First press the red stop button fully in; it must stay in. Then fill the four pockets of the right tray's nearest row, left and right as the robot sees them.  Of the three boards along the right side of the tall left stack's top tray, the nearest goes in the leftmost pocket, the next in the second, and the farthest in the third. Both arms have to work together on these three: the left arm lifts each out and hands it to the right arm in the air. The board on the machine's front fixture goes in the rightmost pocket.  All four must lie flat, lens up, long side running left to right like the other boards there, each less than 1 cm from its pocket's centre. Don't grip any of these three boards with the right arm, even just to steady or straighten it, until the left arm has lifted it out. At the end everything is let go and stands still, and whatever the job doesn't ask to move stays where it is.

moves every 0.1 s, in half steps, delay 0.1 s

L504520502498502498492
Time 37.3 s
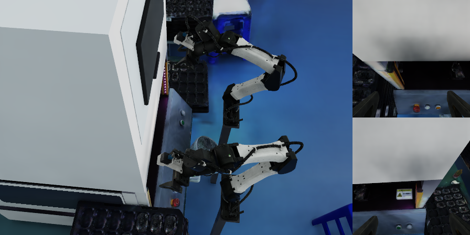C557 R499781509417555509513503599094 L487784374417555511513499599094

L510538504494506494492
L518574506488510490481
L524588508484516490485
L530612512478520490472
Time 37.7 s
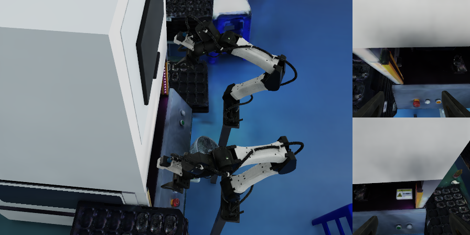C557 R499781509417555509513503599094 L489793375422561512515499599076

L530622512474524490478
L530630514470528490468
L526630512468528490479
L522630510468530492470
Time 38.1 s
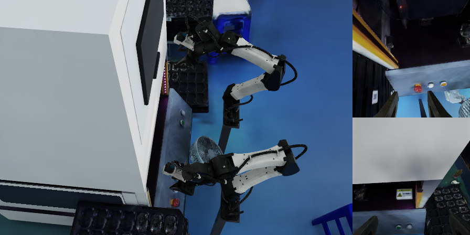C557 R499781509417555509513503599094 L498821377434574515528506596031

L520630506468528492479
L516630502468528492479
L510630502468528494489
L504630498468528494500
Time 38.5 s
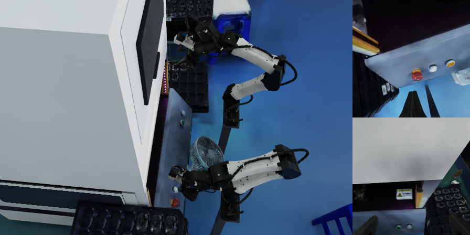C557 R499781509417555509513503599094 L504843379445582514541513590000

L500634494470528492500
L490616492472524496500
L480594492474522504500
L464556492480520514500
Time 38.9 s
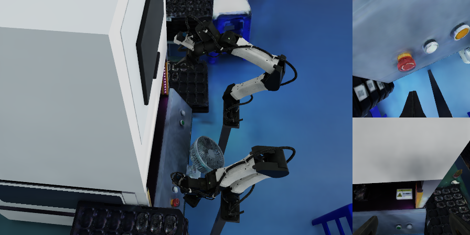C557 R499781509417555509513503599094 L511869379462592510556514582000

L456530492484514520500
L452504494490510524500
L464494496492506520500
L476492498494504514500
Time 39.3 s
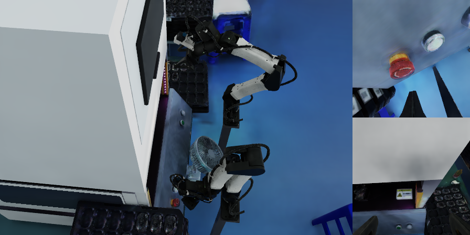C557 R499781509417555509513503599094 L508876378459591507560521577000

L488494498496504508500
hold
hold
hold
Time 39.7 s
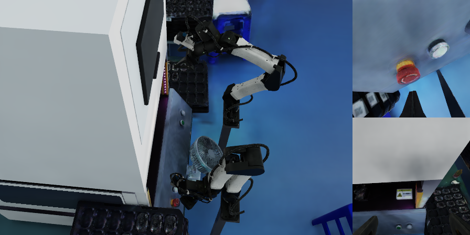C557 R499781509417555509513503599094 L506875378456590507560523576000

hold
hold
hold
L484506500502500506500
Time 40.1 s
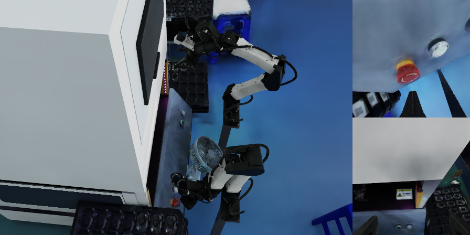C557 R499781509417555509513503599094 L507875378456590507561524576000

L466510498502500514500
L464514498502500512500
L460508500500498512500
L458500500500498504500
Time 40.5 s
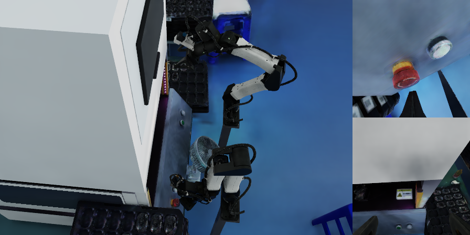C557 R499781509417555509513503599094 L506879378456590507562524575000

L460500500500498494500
L462500500500498486500
L472502500498498478500
L474500500498498484500
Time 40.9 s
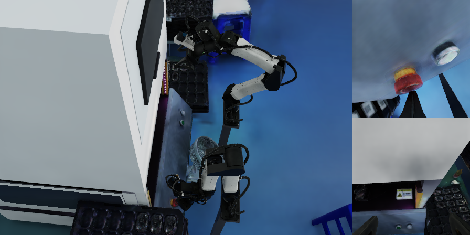C557 R499781509417555509513503599094 L504880378464593506563520575000

L472496502500498494500
L468492502
L468490502
L466490502502498506500
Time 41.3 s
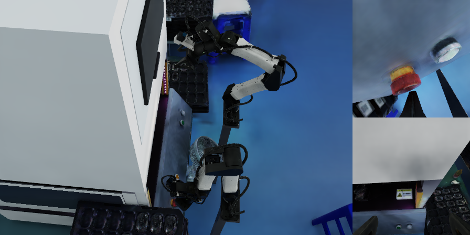C557 R499781509417555509513503599094 L504881378469595506564517575000

L466490502500498506500
L466490502500498508500
L466488502500498510500
L466488502502496510500
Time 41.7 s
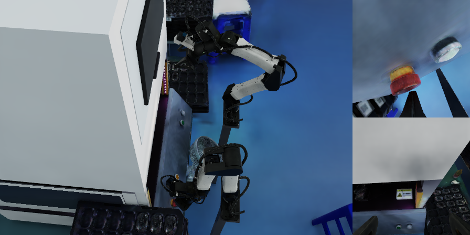C557 R499781509417555509513503599094 L504881378470595505565516574000

L466488502502496510500
L466488502502498510500
L466488502502498510500
L466488502502498510500
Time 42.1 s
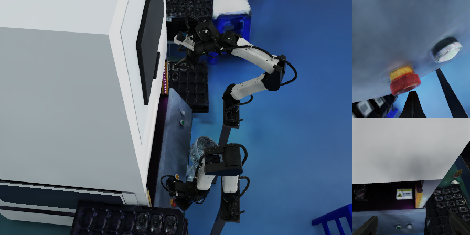C557 R499781509417555509513503599094 L504881378470595505565516575000

L482476500502498508500
L498462498502498508500
L504430496504494512514
L520408496508490514506
L532382494516482516505
L544372496524476512500
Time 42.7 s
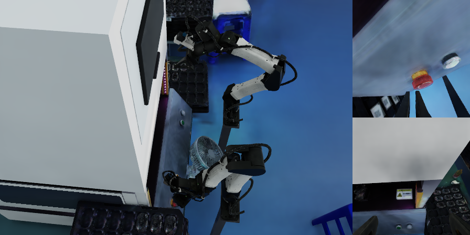C557 R499781509417555509513503599094 L498866377454588504559527576006

L544366502532474512506
L534358506536476514505
L530356506538476514507
L526356506538476516505
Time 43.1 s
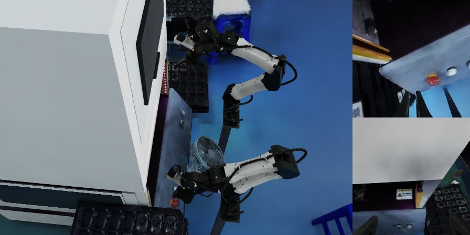C557 R499781509417555509513503599094 L498840374435575505542531585011

L520354496538476520507
L514350486538474526505
L510356460540474532507
L504360444540478538505
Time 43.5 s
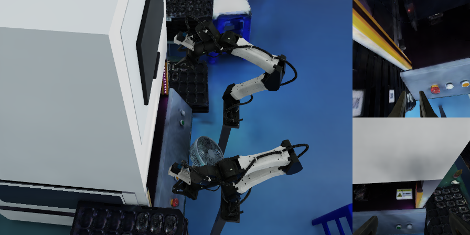C557 R499781509417555509513503599094 L497813370422562503523525594020

L507400412538480542508
L505434398536488548506
L501470400532496546506
L493482412522506548500
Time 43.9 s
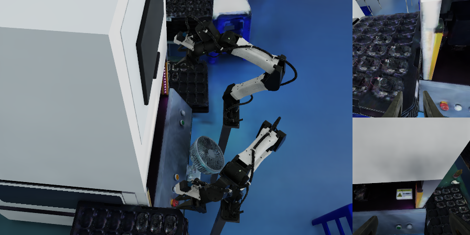C557 R499781509417555509513503599094 L500799348412546489493510599029

L488482444512514542500
L490474462504512536500
L492470486500512528500
L494472504498512520500
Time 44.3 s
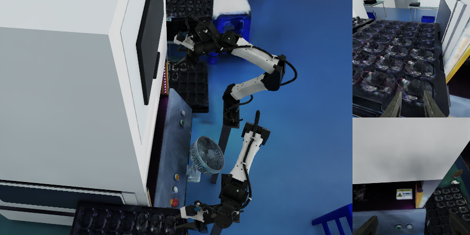C557 R499781509417555509513503599094 L499801335406533491490500600031

L496482512500510514500
L498492512502508508500
L500498510504506506500
L502500510504506504500
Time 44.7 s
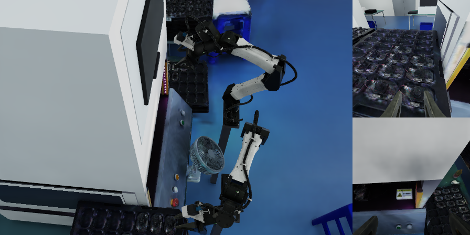C557 R499781509417555509513503599094 L498798335404527492493502600031

L502500508504504504500
L502500506
L500500504
hold
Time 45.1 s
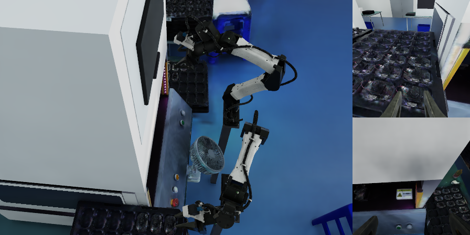C557 R499781509417555509513503599094 L498798336404526495495500600031

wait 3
L492508502500504496500
L482518502500510494500
L472526502500516490500
L466530504498520488500
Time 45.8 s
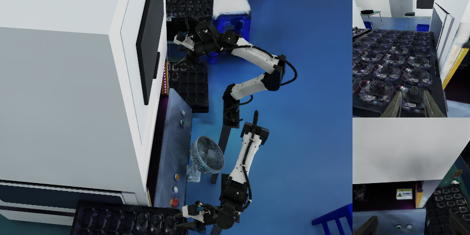C557 R499781509417555509513503599094 L498799336404526497497499600031

L468524504496518490500
L474514504492516492500
L480506502490514494500
L480506500492512494500
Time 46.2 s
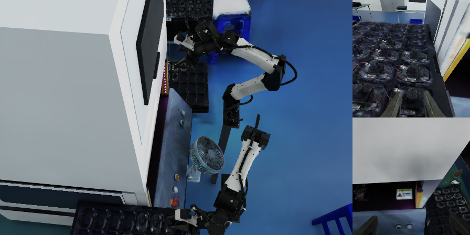C557 R499781509417555509513503599094 L493805337405531506506497600031

L486506502496510494500
L490500504496508496500
L494496502496504496500
L494496504
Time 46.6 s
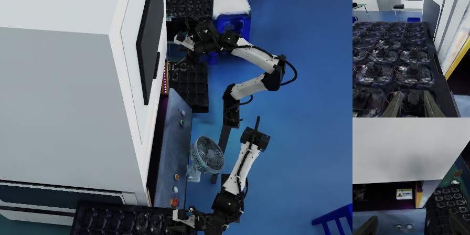C557 R499781509417555509513503599094 L492806336406532508508499600031

L494498504
L494498504
L496500500
L498504498
